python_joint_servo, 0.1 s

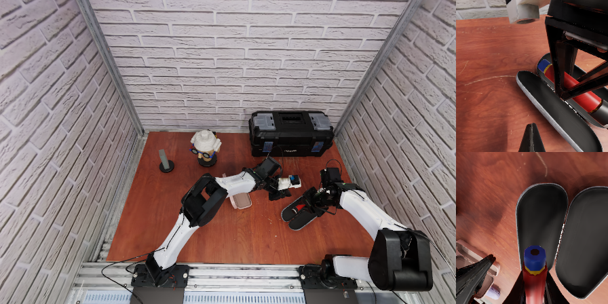R joints 0 76 44 -45 -19 54, 256 -253 82, 23 33 -92, -75 -54 -38, 18. L joints -49 134 99 -11 36 32, 306 -203 79, -8 -81 -58, -100 10 0, 0. Camera -116 73 900, 62 -1 -78, 1 -100 2
right.servo_j([-0.007, 1.318, 0.774, -0.779, -0.339, 0.941])
right.gripper.move(0.018)
left.servo_j([-0.855, 2.333, 1.727, -0.197, 0.625, 0.554])
left.gripper.move(0.000)

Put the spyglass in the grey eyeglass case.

right.servo_j([0.001, 1.343, 0.800, -0.815, -0.314, 0.934])
right.gripper.move(0.004)
